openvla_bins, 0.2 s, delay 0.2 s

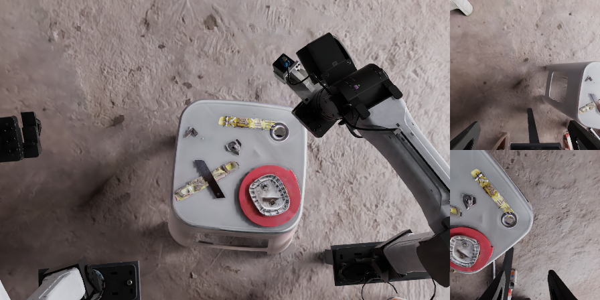R 167 -77 928, -9 2 100, 69 -72 8, 48. L -349 -35 776, -4 -26 97, 100 -7 2, 95. Camera 1065, 0 -19 -98

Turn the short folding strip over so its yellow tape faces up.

94 129 152 119 130 95 110 128 128 128 128 128 128 255
